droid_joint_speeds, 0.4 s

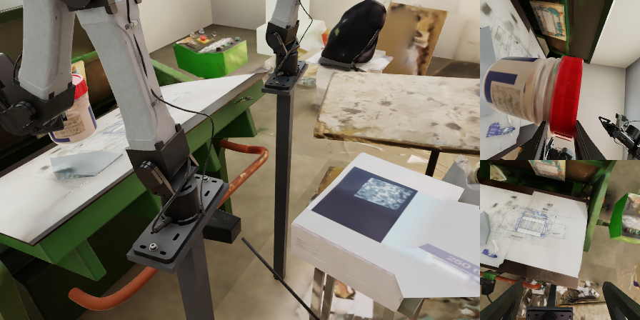R joints -12 77 98 -83 -5 -12, 279 -352 416, 48 0 -88, 2 -100 1, 92. L joints 1 99 35 35 56 -71, 374 176 211, 50 -82 -28, 22 -19 96, 32. Camera -283 706 559, 33 -75 -58, -93 -37 -4

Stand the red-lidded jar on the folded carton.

[0.00, 0.00, 0.00, 0.00, 0.00, 0.00, 0.00, 0.00, 0.01, 0.00, 0.02, 0.02, -0.01, 0.89]
